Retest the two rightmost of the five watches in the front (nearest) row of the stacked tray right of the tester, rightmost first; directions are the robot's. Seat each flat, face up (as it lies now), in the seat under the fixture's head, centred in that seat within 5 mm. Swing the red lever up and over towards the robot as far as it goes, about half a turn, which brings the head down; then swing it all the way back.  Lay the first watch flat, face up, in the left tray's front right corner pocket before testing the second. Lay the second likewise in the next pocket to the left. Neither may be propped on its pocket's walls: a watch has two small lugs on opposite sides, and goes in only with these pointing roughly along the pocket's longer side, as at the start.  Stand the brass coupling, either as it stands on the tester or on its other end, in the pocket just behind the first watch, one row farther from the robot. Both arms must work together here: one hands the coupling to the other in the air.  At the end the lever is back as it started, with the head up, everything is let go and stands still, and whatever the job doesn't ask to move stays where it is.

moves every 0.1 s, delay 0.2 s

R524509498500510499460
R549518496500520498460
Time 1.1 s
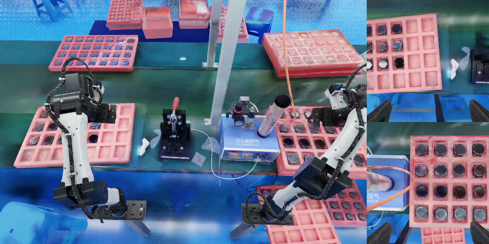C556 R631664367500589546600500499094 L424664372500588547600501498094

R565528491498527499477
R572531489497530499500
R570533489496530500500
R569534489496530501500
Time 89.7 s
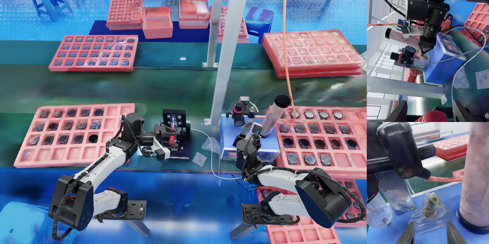C556 R575700380532517593593513466038 L497685359597523511484589457055

L495508500487494505500
L495498496479493506500
L495484495470492504500
L495471495466491501500
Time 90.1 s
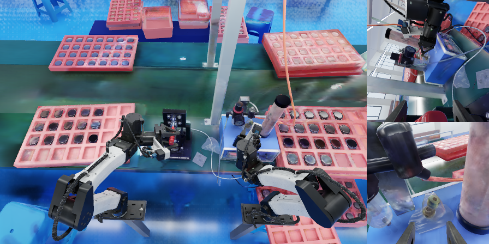C556 R575700380532517593593513466038 L497685359597524511484588456055

L495463498462489498500
L496456500461489496500
L497452506461489494500
L498447511461489493500
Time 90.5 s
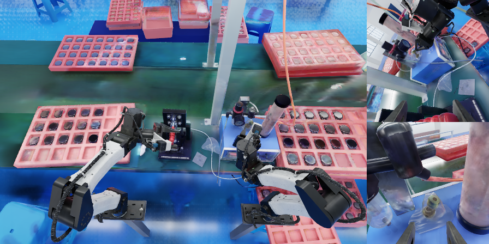C556 R575700380532517593593513466038 L496681357595532508484566427055

L498446519462488492500
L499446525464487492500
L499449533466486493500
L499453540468485494500
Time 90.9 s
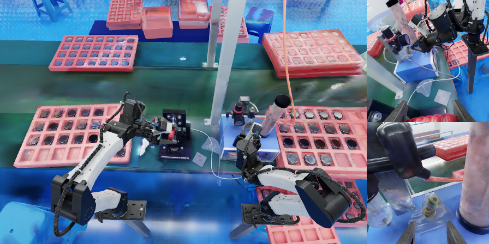C556 R575700380532517593593513466038 L496673357594534501492524403055

L498460546468484495500
L497469549467483497500
L495480550465483499500
L493485551464483501500
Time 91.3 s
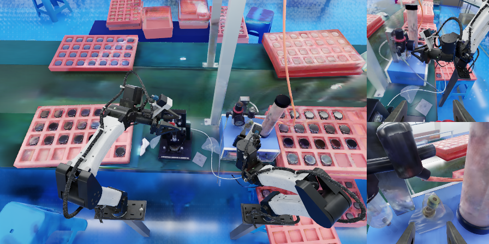C556 R575700380532517593593513466038 L498661364596529495500484401055

L492493551463483502500
L492500551462483502500
L492508548460483503495
L492513546459483503507
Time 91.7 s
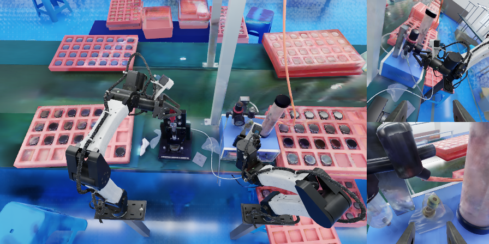C556 R575700380532517593593513466038 L499656375596527494510447416055

L492521544458483505500
L491528540457483506500
L491532537458484508500
L491536535458484509500
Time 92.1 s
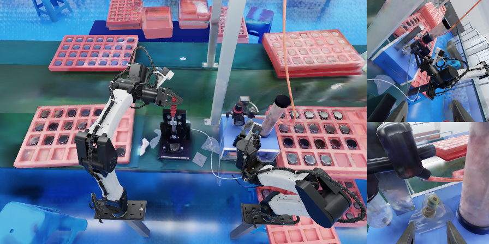C556 R575700380532517593593513466038 L500658386596526494518418445054

L491538530460485510500
L491539525463485511500
L491536518470487510500
L491533514475489510500
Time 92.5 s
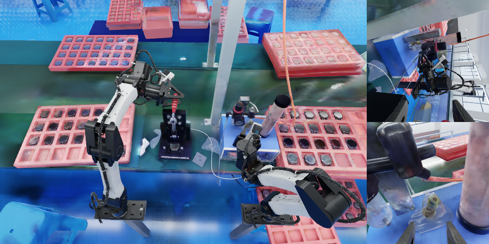C556 R575700380532517593593513466038 L500666395596528493526405482054

L492530510480491509500
L491530508482492508500
L492529506485493507507
L492531505486494507500
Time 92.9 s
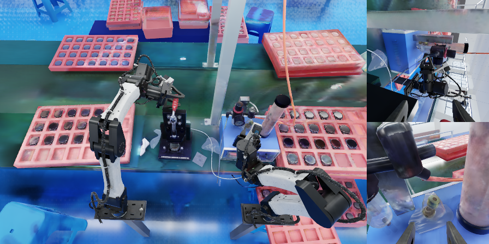C556 R575700380532517593593513466038 L500671397595531493531405503054

L492530505488495507500
L492530505490496507500
L492529505491496507500
L492529505491496507500
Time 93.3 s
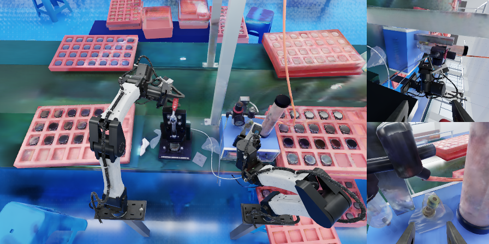C556 R575700380532517593593513466038 L500672398595531493532406509053

L492529505491496507500
L492529505491496507500
L492529505491496507500
L492529505491496507500
L491524503490496508500
L489518501488497508500
L483513496488498508500
L478508491489500508500
L465504496494500507500
L453501500497499506500
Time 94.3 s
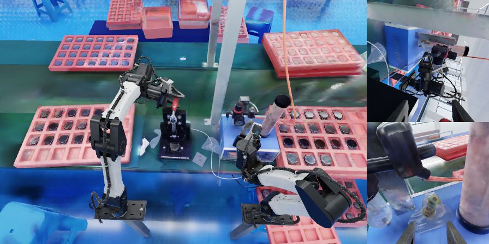C556 R575700380532517593593513466038 L500672397594532491533407514053

L443499511511495505500
L434498523524490505500
L429500514534488506500
L430499501541487507500
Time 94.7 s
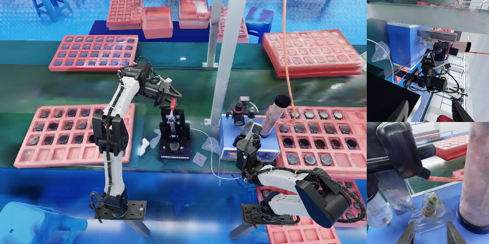C556 R575700380532517593593513466038 L496672398594533489534406508053

L431495490547486509500
L439495487551487511500
L456502485553492513514
L468506480553496515511
